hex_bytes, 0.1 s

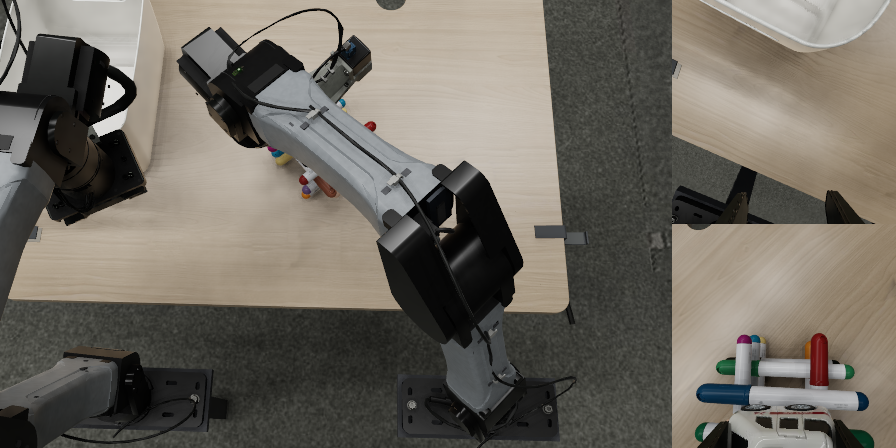R -16 719 375, 37 82 44, 68 8 -73, 55. L -268 684 261, -9 98 16, 90 1 43, 45. Camera 855, 0 95 31, 100 0 0

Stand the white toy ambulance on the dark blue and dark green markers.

7F18008177F67F87E67838008008008008008007F2
